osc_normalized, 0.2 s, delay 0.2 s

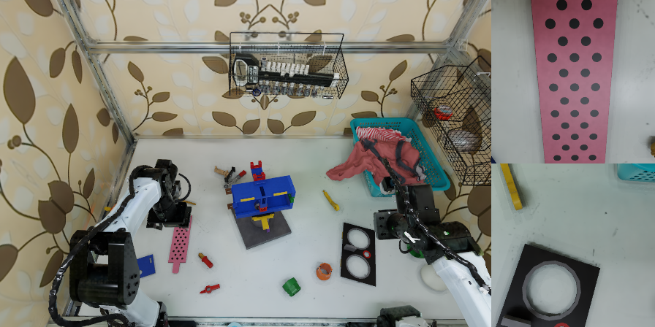R 248 -304 203, 59 -9 -80, 3 -99 13, 19. L 277 289 101, 0 -1 -100, -1 -100 1, 77. Camera -120 54 893, 63 2 -78, 1 -100 -2

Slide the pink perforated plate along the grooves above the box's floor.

[-0.002, -0.030, 0.010, 0.020, 0.011, -0.011, 0.58, 0.003, 0.000, -0.001, 0.000, 0.000, 0.000, -0.65]
